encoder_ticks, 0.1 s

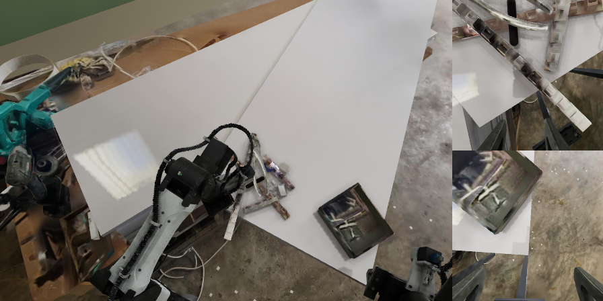R joints -13 77 98 -83 -7 -11, 281 -277 320, 48 1 -87, -1 -100 -2, 94. L joints -8 93 112 -93 8 28, 307 163 303, 26 -18 -95, -61 -80 -1, 40. Camera 97 52 970, 46 21 -86, 42 -91 0
1896,2928,3167,1107,1967,1922,94,1956,3110,3327,992,2142,2368,40

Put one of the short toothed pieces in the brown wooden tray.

1896,2928,3167,1107,1967,1922,94,1896,3153,3374,1023,2104,2327,40
